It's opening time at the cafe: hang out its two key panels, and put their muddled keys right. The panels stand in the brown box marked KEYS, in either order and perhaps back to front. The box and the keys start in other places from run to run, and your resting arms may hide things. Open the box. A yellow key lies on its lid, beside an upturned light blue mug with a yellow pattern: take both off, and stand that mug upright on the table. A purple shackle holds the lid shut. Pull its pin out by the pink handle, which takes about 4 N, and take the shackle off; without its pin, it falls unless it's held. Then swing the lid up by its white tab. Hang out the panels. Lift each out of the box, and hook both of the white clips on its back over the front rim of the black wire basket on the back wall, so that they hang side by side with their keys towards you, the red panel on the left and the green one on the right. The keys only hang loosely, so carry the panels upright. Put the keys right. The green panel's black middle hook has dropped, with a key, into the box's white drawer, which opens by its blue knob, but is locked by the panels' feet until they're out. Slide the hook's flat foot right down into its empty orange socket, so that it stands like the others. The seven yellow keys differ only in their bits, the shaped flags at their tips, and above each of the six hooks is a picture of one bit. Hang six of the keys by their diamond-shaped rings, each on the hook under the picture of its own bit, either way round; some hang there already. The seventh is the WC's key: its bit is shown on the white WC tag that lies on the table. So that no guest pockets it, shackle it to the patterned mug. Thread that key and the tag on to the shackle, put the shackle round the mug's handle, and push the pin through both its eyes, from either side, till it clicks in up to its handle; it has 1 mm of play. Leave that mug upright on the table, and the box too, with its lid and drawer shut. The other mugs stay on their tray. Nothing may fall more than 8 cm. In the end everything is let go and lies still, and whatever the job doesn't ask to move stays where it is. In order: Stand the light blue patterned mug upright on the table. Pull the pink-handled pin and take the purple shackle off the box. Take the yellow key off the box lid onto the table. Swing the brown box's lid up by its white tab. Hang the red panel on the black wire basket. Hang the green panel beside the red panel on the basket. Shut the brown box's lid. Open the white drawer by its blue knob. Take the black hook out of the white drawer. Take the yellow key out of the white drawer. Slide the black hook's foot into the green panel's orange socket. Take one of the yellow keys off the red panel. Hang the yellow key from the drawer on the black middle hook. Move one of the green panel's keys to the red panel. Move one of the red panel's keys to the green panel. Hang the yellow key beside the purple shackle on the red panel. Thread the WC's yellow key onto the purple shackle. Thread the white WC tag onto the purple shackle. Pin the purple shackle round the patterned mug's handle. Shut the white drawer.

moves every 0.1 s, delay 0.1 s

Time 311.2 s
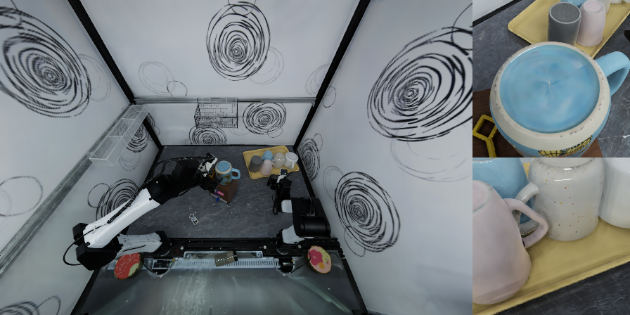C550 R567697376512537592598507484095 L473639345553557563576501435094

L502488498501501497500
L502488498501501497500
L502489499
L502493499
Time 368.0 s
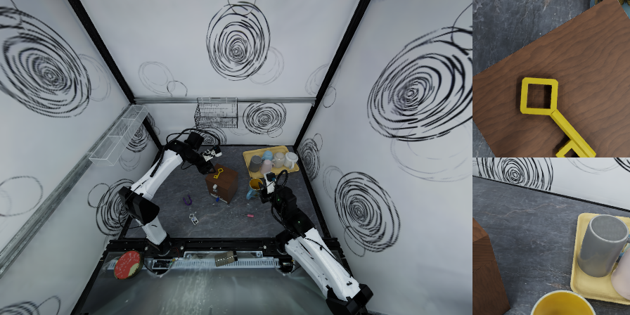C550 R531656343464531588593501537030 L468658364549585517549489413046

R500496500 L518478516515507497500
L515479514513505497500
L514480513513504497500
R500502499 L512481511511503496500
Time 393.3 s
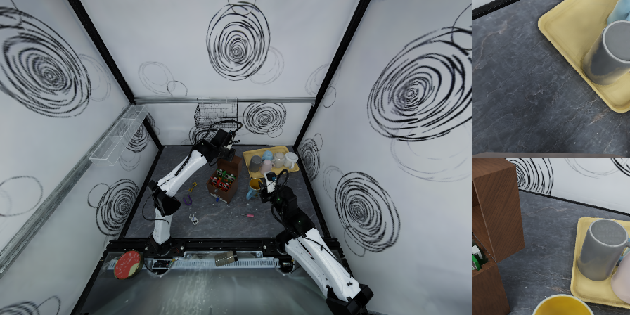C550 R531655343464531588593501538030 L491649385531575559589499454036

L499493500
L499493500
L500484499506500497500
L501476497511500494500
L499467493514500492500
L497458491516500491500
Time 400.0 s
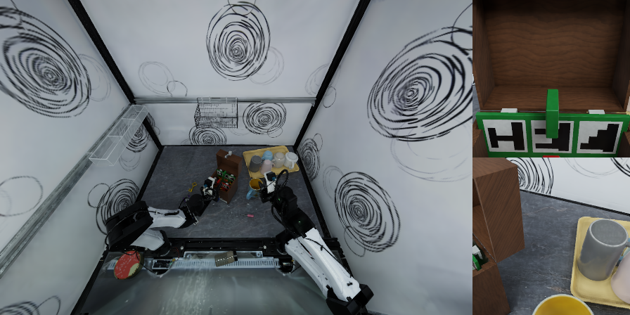C550 R531655343464531588593501538030 L474674354546506589589499454032

L501503501
L501503501
hold
hold
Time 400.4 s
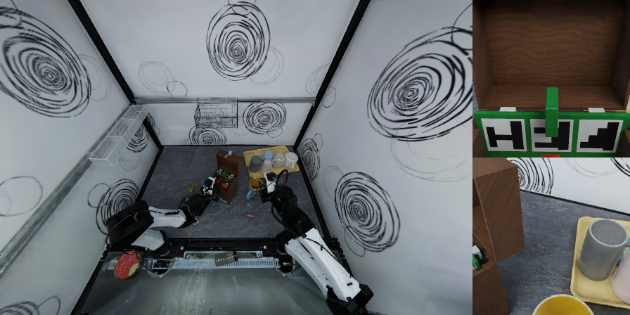C550 R531655343464531588593501538030 L474674355546507588589499453032

hold
hold
hold
L500500500500499500495
L500500500500499500495
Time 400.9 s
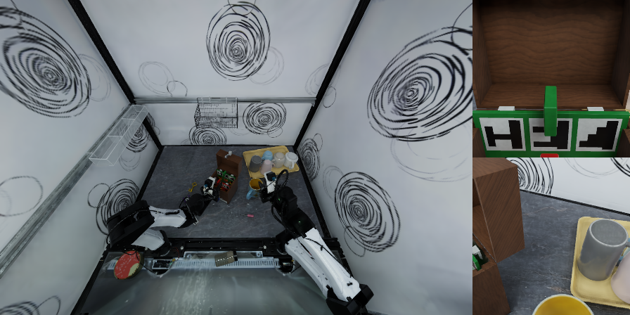C550 R531655343464531588593501538030 L474674355547507588588499453031

L500500500500499500492
L500500500500499500492
L500500499500500500492
L500500499500500500492
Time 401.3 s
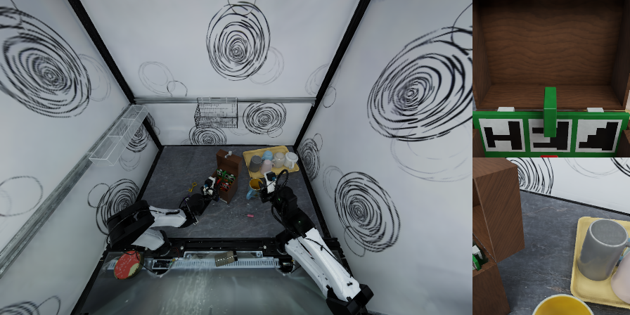C550 R531655343464531588593501538030 L475674355547507588588499453019

L500500499500500500492
L499500500500499500493
L498500500500499500495
L499501500500499500495
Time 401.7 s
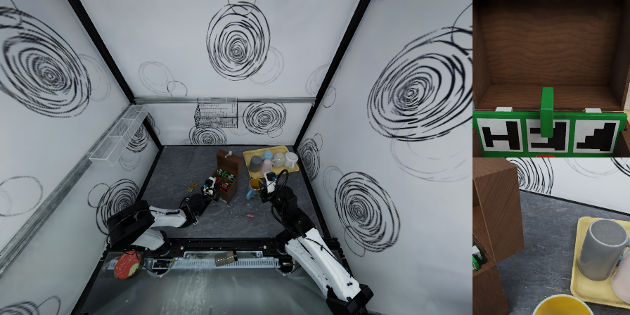C550 R531655343464531588593501538030 L474674355546506589589499454010

L500501499500501500495
L501500499500501500495
L501500499500501500495
L501487499500501500506
L500474499
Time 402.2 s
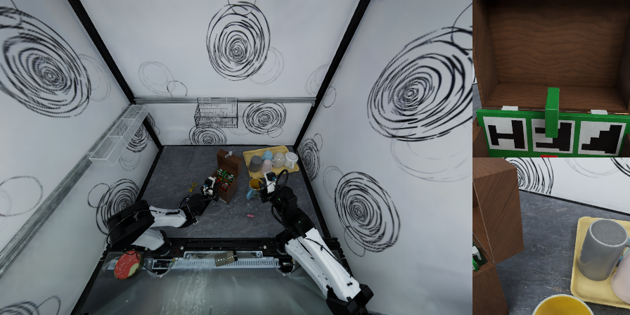C550 R531655343464531588593501538030 L474674355546507589589499454010

L500460499
L500446500
L500437501502499497500
L500434501503499496500
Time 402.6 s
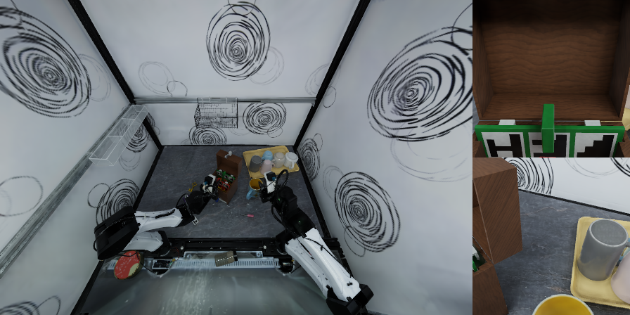C550 R531655343464531588593501538030 L475667354547511588588501453009

L499437500503499497500
L498439500502499497500
L497439500502499497500
L497438499502499497500
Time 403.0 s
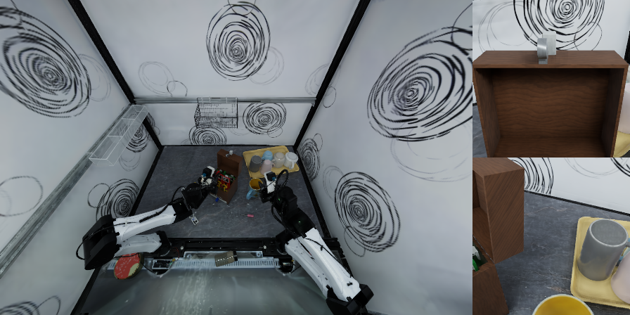C550 R531655343464531588593501538030 L475651355547510588588501453009

L490438502503497497500
L483439505503495497500
L470439510504490497500
L459438515504486498500
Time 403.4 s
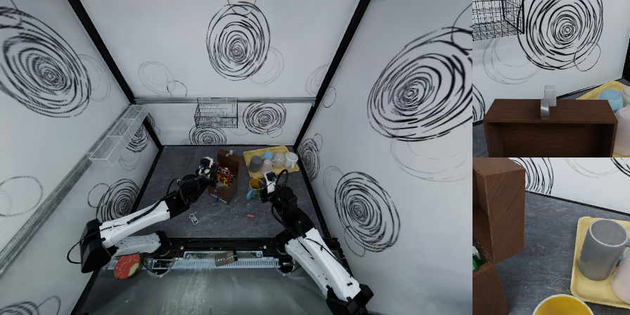C550 R531655343464531588593501538030 L474634357545508589589500455009

L452437517505484498500
L451435517505483498500
L454436519505483497500
L457437522504483497500
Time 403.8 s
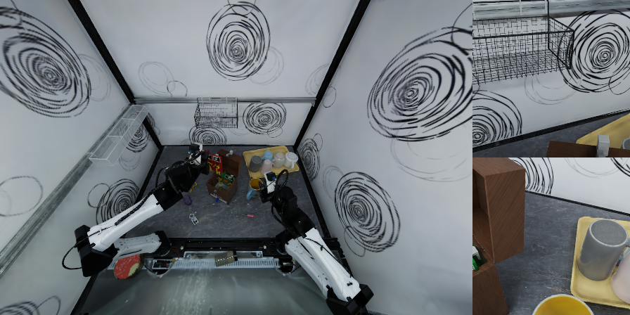C550 R531655343464531588593501538030 L463618363532505595595500468009

L467452530502484498500
L477468535500486499500
L484480535498488500500
L488488537498489500500
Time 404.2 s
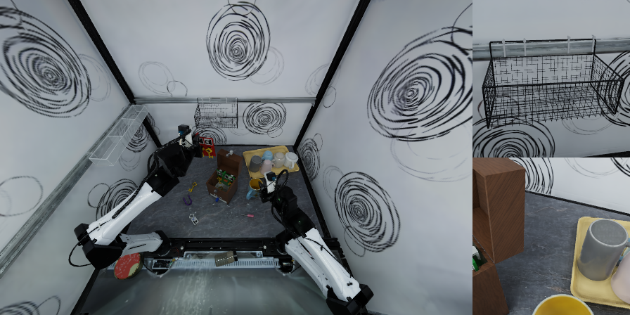C550 R531655343464531588593501538030 L455604374517502599599499483009

L488488534499489498500
L488487530501490497500
L488486524501491496500
L489484512503494496500
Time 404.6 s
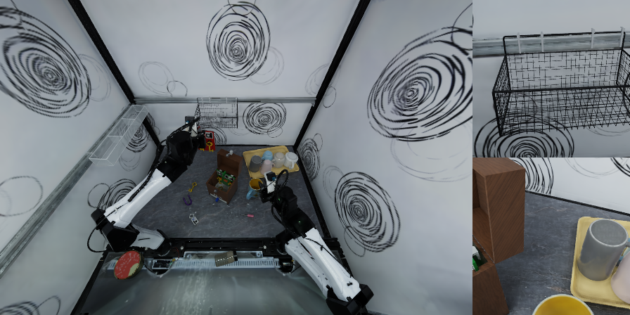C550 R531655343464531588593501538030 L454606387508508599600502492009

L489483509503494496500
L489484507503495496500
L490484510503495495500
L490487509503495496500
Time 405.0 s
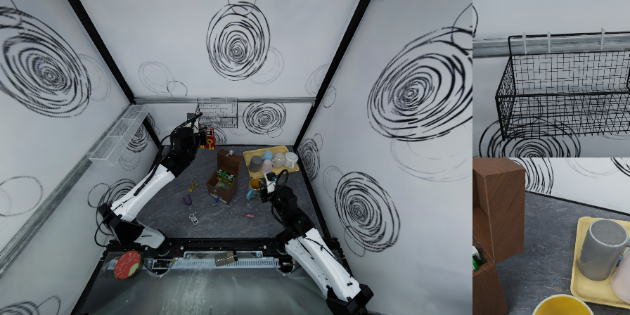C550 R531655343464531588593501538030 L454606391504508600600503495009

L491488508503495496500
L491487506503495496500
L490485506504495496500
L489484506504495495500
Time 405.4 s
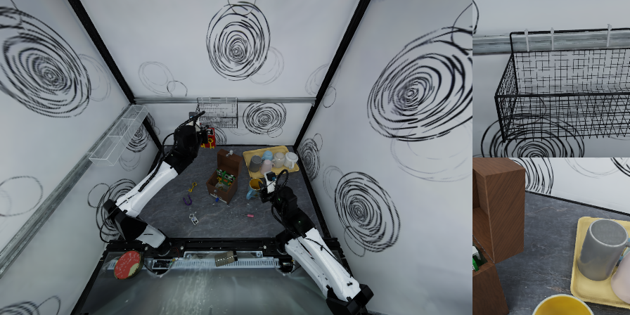C550 R531655343464531588593501538030 L454608395502510599600503498009

L489483504504496495500
L490482502504496495500
L491482499504497495500
L491482498504497496500
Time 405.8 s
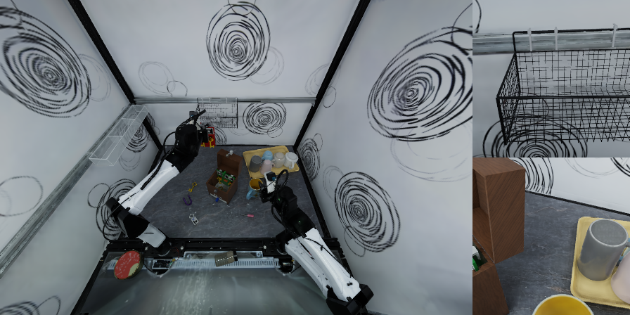C550 R531655343464531588593501538030 L454608397501510599600503499009

L491483498504497496500
L491483498504497496500
L492485498504498496500
L494489498503498497500
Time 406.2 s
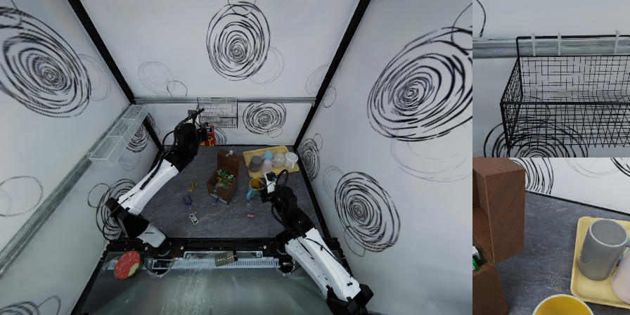C550 R531655343464531588593501538030 L452605397499508600600501501009

L497493498502499498500
L499493497
L500493498
L500494498
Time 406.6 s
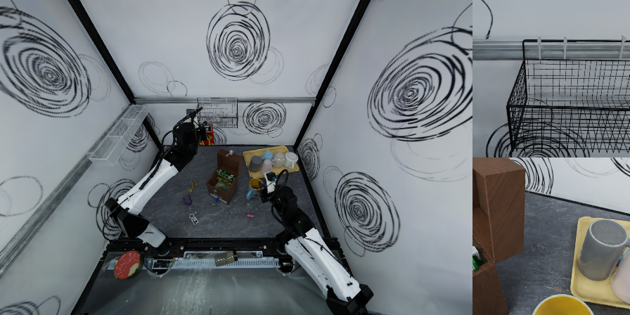C550 R531655343464531588593501538030 L451605397498508600600500502009

L500495498
L500496498
L500496498
L500497498
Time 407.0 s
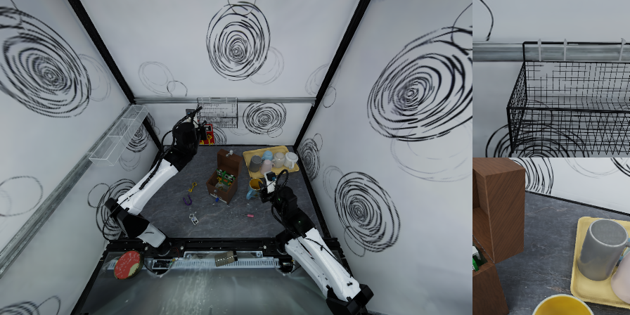C550 R531655343464531588593501538030 L451604397498508600600500502009

L500497498
L500497498
L500498498
L500498498
hold
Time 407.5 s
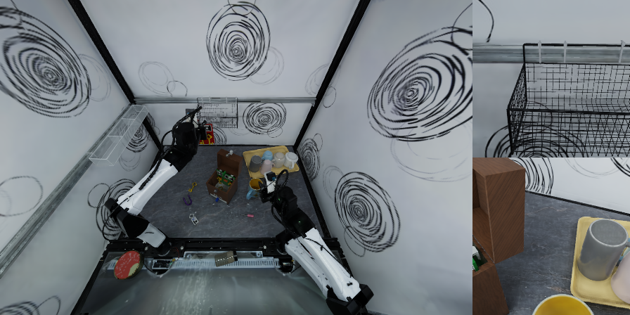C550 R531655343464531588593501538030 L451604396498507600600499502009

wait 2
L502502501
L501502501
L501502501
L501504514
L501506526
L500508541
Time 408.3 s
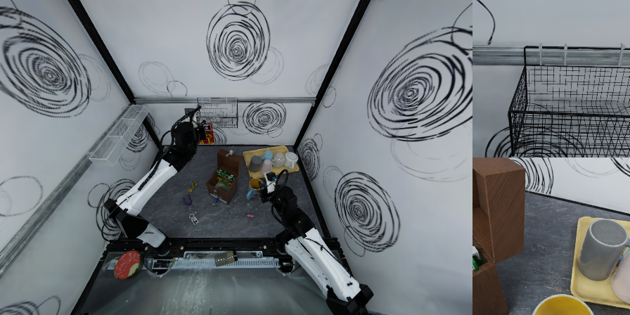C550 R531655343464531588593501538030 L451602397498505600600498502009

L501515552
L504521545497502502500
L505521544497503503500
L505517540498503502500
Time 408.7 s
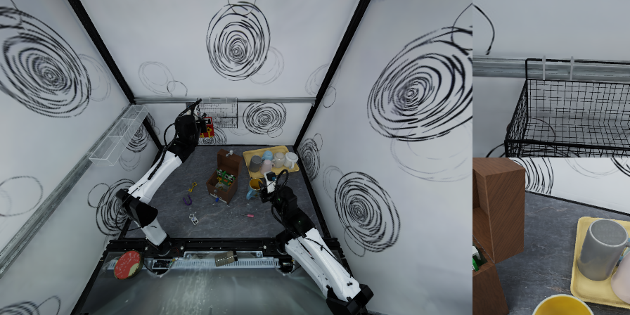C550 R531655343464531588593501538030 L450603409496505600600498504009

L503510534
L502513530498501502500
L502514527497501502500
L502514522497501503500
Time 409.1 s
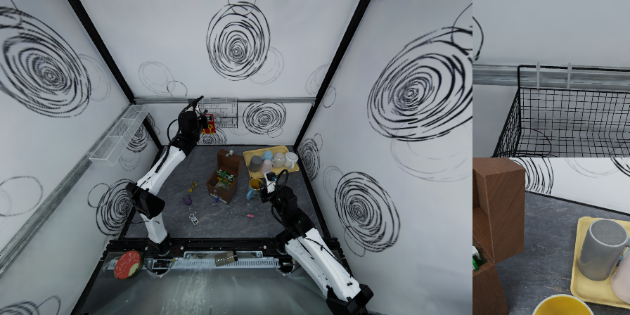C550 R531655343464531588593501538030 L450603418497503600600497503009

L501518522496501503500
L500521522495501504500
L501521523495501504500
L501522519494501504500
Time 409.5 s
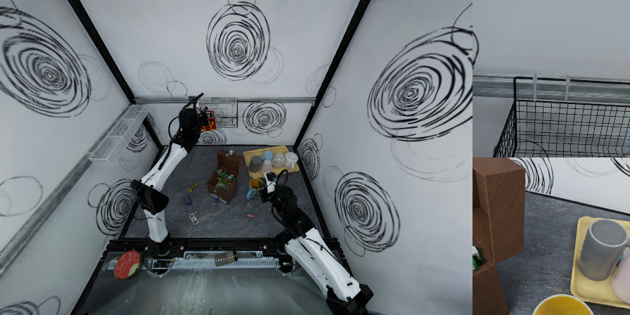C550 R531655343464531588593501538030 L450602422498501600600496502009

L501523517494501504500
L501522516494501504500
L500521518495500504500
L500521519495500503500
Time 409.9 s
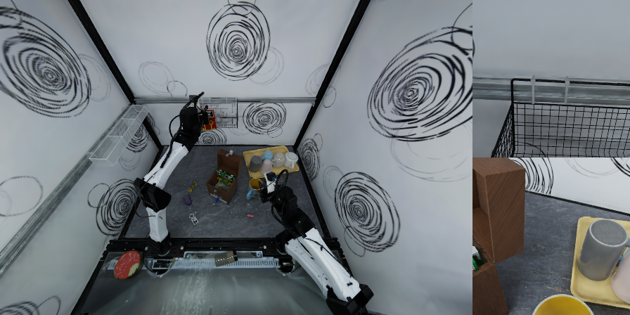C550 R531655343464531588593501538030 L451602425498502600600496502009

L500522519494500504500
L500523516494500504500
L500523513494501504500
L500523511494501504500
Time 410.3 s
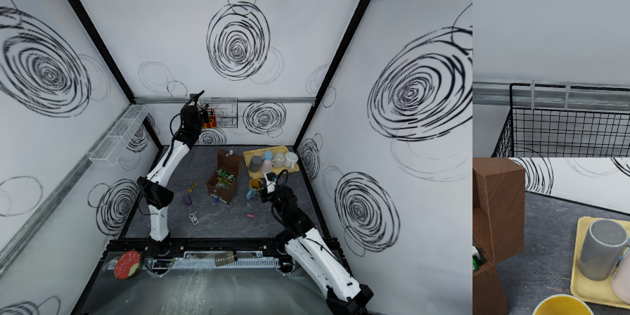C550 R531655343464531588593501538030 L451602427498501600600496502009

L500523511494500504500
L500523511494500503500
L500522511495500503500
L500520510495500503500
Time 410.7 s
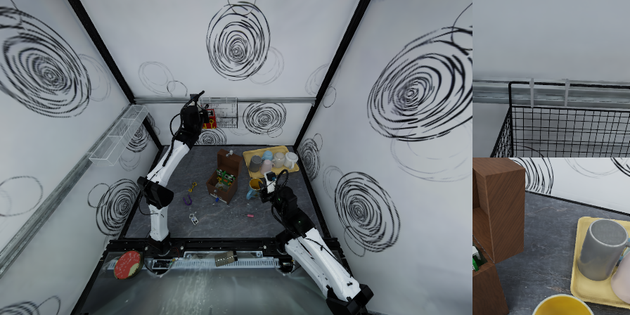C550 R531655343464531588593501538030 L451604427499503600600497501009

L499516508496500503500
L499511505
L498504503
L498499500
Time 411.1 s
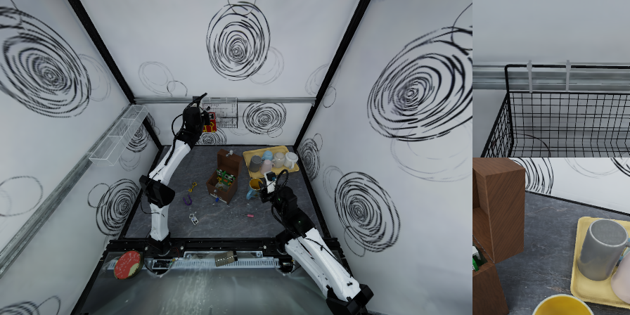C550 R531655343464531588593501538030 L451608429499508600600500501009

L499497500
L499497500
L499497500
L499497500
L499497500
L499497500
L499498500
L499497500
L499497500
L499498500
L499498500
L499498500
L499498500
L499498500
L500498499
L500498499
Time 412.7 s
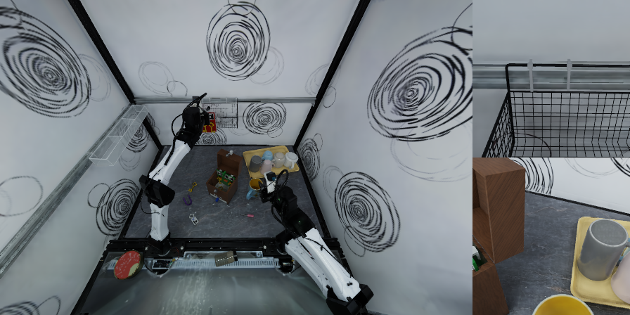C550 R531655343464531588593501538030 L451608429499508600600500501009

L501503499
L502509498
L504514497
L504518495
L504516495
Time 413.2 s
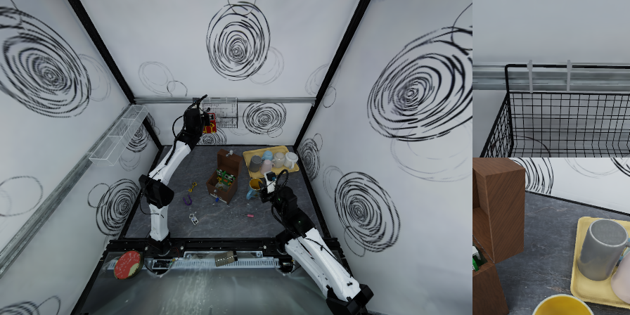C550 R531655343464531588593501538030 L451609430499505600600499501009

L505518495
L505518495497501500500
L505521495496501500500
L505522494495501501500
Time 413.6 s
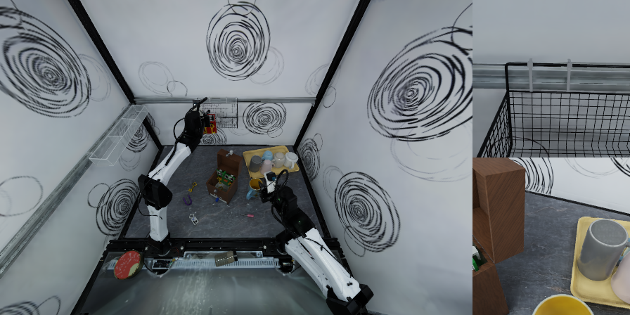C550 R531655343464531588593501538030 L451611429499502600600498501009

L505522494495501501500
L505523494495501501500
L505520494495501501500
L505517494495501501500
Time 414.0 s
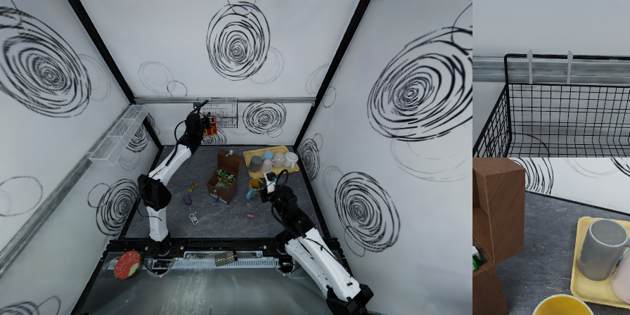C550 R531655343464531588593501538030 L451614429499502600600498501009

L505515494494501501500
L505515494494501501500
L505516494494501501500
L505516494494501501500
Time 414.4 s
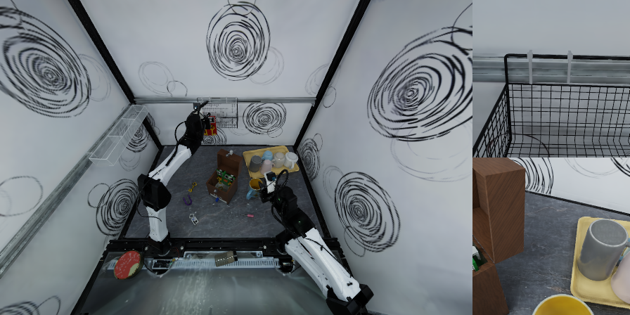C550 R531655343464531588593501538030 L451614429499501600600498501009

L505515495494501501500
L505515495493501501500
L504515497493500501500
L502515498493500501500
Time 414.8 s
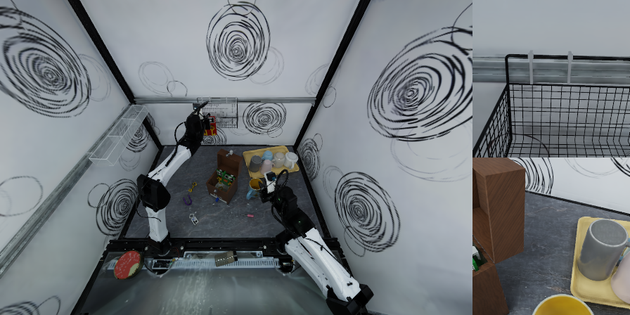C550 R531655343464531588593501538030 L451614429499500600600498501009

R491498504497503500500 L501515498493500501522
R483496508494507500500 L501515498494500501522
R471494512491513501500 L501504487498500501513
R470491515491521501500 L501488476503500500500
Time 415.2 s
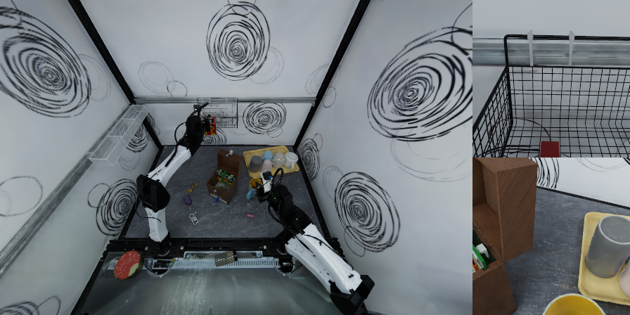C550 R523655344464537586592502538030 L450620428499509600600500501030

R486491512495520501500 L501478478506500499500
R490494511497524501500 L498470475508500498500
R490496509498525501500 L495474474508500498500
R481493508499523501500 L495484475507500499500
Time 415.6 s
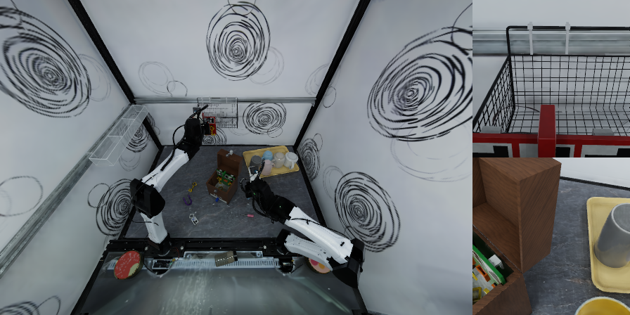C550 R514656347476544587597503526030 L450618420499509600600500501030

R478499508500522500500 L493491473506501499500
R482505507501523499500 L490496471505502499500
R479502506503523499500 L486502468503503499500
R490499504504518499500 L491494479505503498500
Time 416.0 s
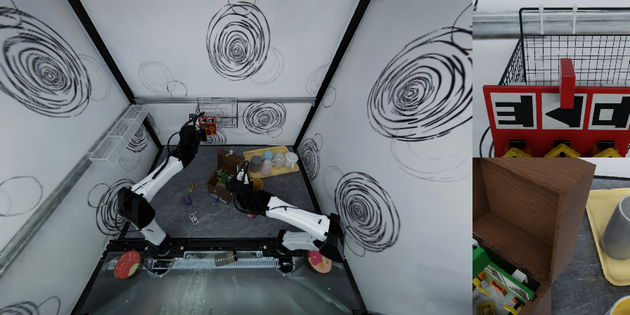C550 R501657349490547588599502510030 L447621409499511599600501500030

R491503505506518498500 L493494480505504498500
R490505505508518498500 L495499478504505498500
R477508507509518497500 L492509471501506499500
R486507504507514496500 L495500481503504499500
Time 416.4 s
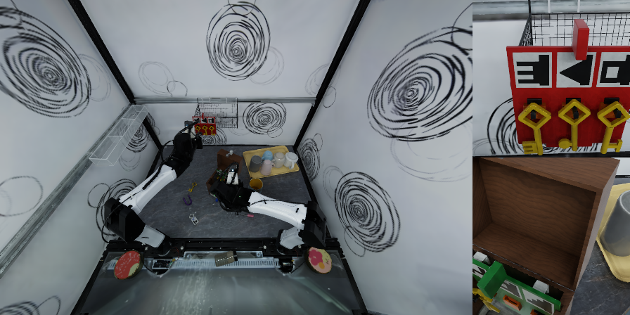C550 R493660351503544590600503496030 L443625399502514599600502498030

R489507505509513496500 L494498480503504498500
R489507507511514496500 L493504479502504499500
R479511510513514495500 L491514472500505500500
R486510506510511494500 L494506481501504499500
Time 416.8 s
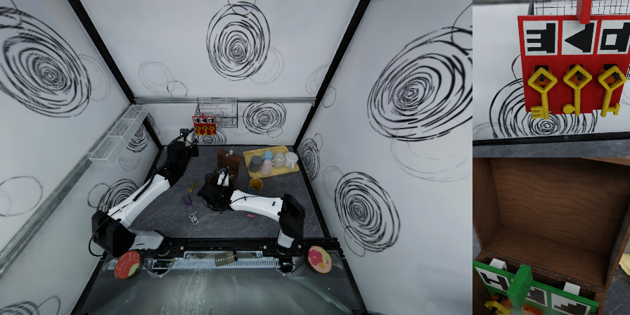C550 R484665354513539591599504485030 L440629389505516599600502494030

R493508504510510494500 L493505481501504499500
R496503505512509495500 L492509480500505500500
R490504507513509495500 L489518473498505501500
R494505504510507493500 L493510482499504500500
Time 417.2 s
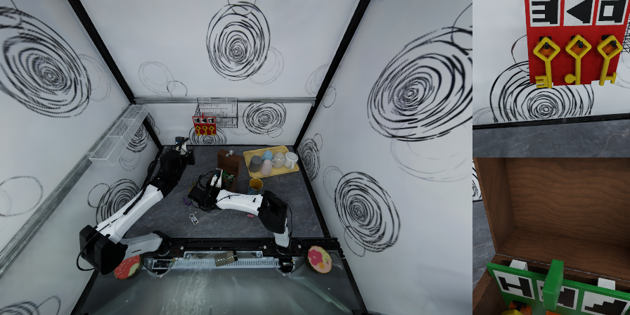C550 R477670357521531593597506476030 L436634378509519598600501490030

R500501500507505493500 L494509481499504500500
R507494497506503493500 L493513480498505500500
R508491498505502493500 L490521473496505501500
R507492497504501493500 L493513482498504500500
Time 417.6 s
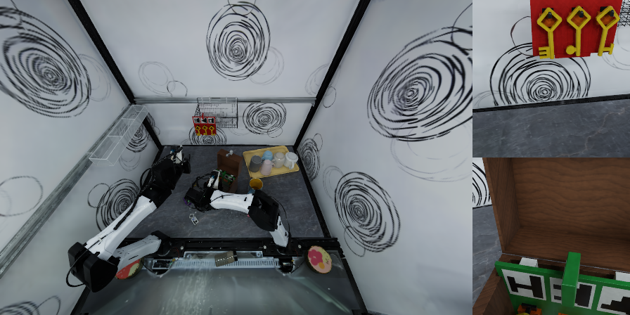C550 R475673358524529593596506473030 L433639369512522597599501487030

R507493497504501493500 L495512481498504500500
R506494497503501493500 L494516480497505501500
R505496498502501494500 L491522473495505501500
R504498499501501496500 L494514481497504501500
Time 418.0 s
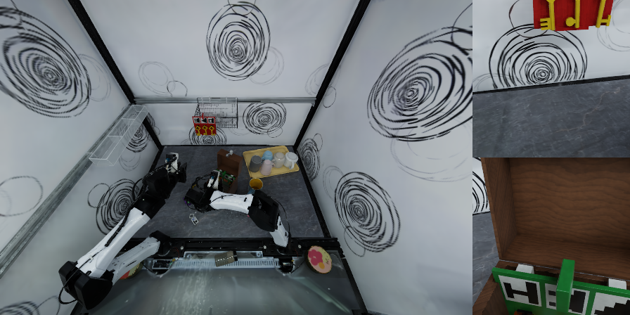C550 R476671357526524593596502473030 L429644359515525596599500484030

R502499500 L495514481497504501500
L495517481496505501500
L494522479495505501500
R498501501 L496518481496504501500
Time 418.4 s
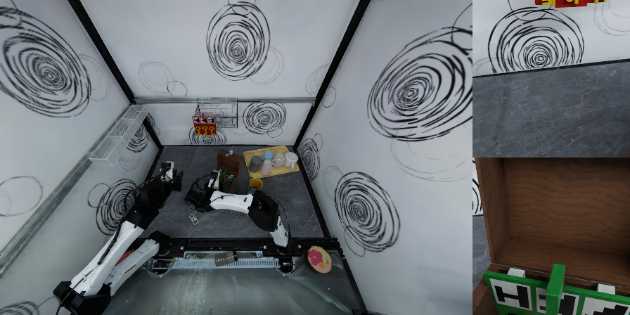C550 R477670357527523593596500472030 L427648352518527595598500482030

R499502501 L500509490498504501500
R499503501 L501508494498503501500
R499503500 L500510496498503502500
R499503500 L499508494499503501500
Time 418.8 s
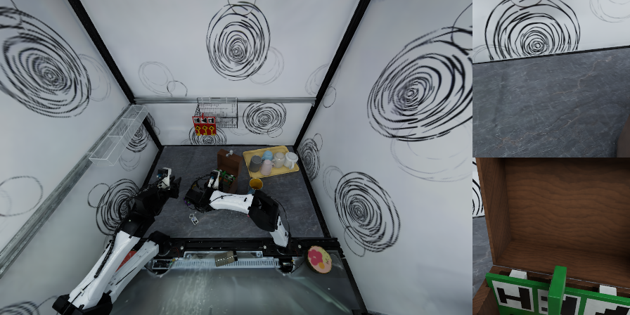C550 R477670357527523593596501472030 L425652345520530593598499479030

R499503500 L499504496
R500501500 L501502497500503501500
L501502498500503501500
L500502498
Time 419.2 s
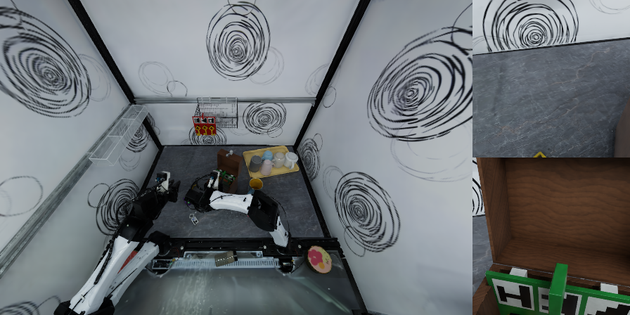C550 R477671357527523593596501472030 L424654342521531593598498478030

L500502498500502502500
L501501500
L502499502
L503498504
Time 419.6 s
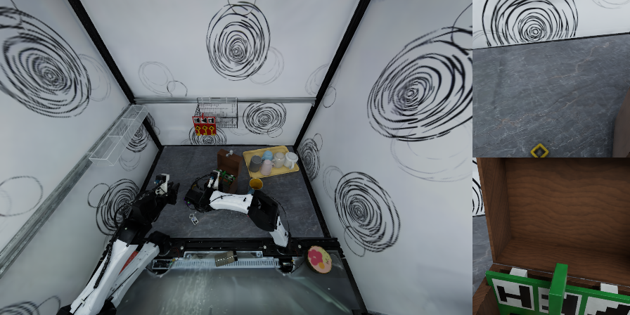C550 R477671357527523593596501472030 L423656340521532592598498478030

L503497505
L503496505502502501500
L503495505502502501500
L503495505
